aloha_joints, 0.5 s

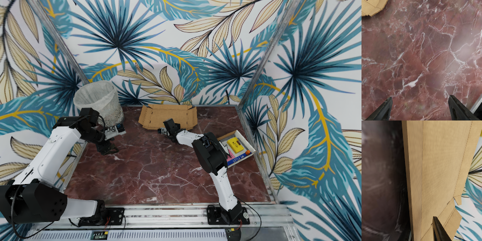R joints 35 130 88 -5 28 -64, 505 -43 26, 75 -3 -66, 66 -2 75, 25. L joints 3 84 80 -75 18 60, 290 267 183, 17 -29 -94, -86 -51 0, 75. Camera -38 -64 798, 62 -1 -78, -1 -100 1
[0.047, 1.472, 1.402, -1.312, 0.309, 1.046, 0.79, 0.613, 2.274, 1.544, -0.086, 0.488, -1.125, 0.27]

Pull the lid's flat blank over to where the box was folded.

[0.047, 1.472, 1.402, -1.312, 0.309, 1.046, 0.79, 0.611, 2.276, 1.515, -0.060, 0.477, -1.118, 0.00]
